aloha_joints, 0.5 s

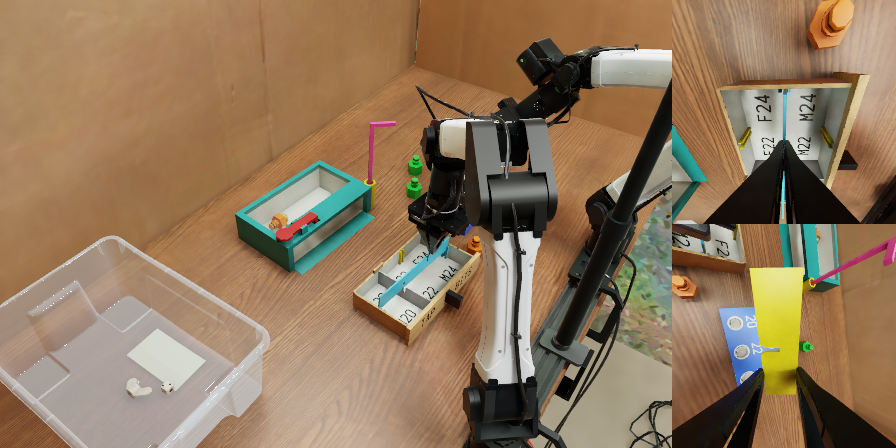R joints -20 65 46 -41 -27 -97, 281 -272 165, 57 27 -78, 82 -18 54, 33. L joints -49 118 89 -61 -2 47, 258 -34 68, 1 2 -100, -100 9 -1, 3. Camera -44 666 779, 46 -60 -66, -79 -61 0
[-0.847, 2.053, 1.551, -1.073, -0.028, 0.813, 0.03, -0.350, 1.129, 0.796, -0.720, -0.468, -1.695, 0.36]

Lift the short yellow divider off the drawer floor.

[-0.830, 2.044, 1.489, -1.002, 0.004, 0.829, 0.00, -0.350, 1.129, 0.796, -0.720, -0.468, -1.695, 0.29]
